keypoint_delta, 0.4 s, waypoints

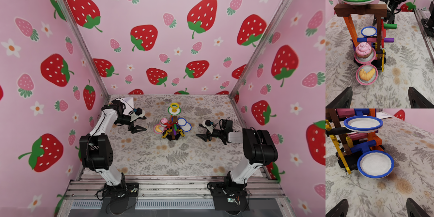R 255 822 469, -83 37 41, 44 -1 90, 80. L -117 680 435, 87 49 7, 8 -1 -100, 80. Camera 886, -1 78 63, 100 1 0

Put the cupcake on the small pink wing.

done
